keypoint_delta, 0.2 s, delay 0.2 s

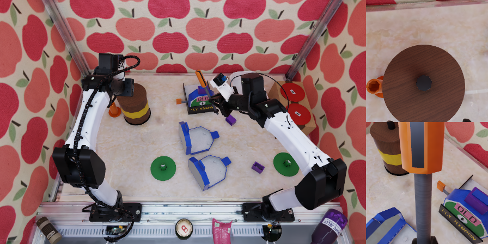R 120 681 506, -69 53 49, 58 0 82, 9. L -226 696 577, 7 78 62, 100 -2 -8, 58. Camera 963, 1 86 51, 100 -1 0

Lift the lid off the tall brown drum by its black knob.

R500500500505500508494500493 L500497504501498505491496504
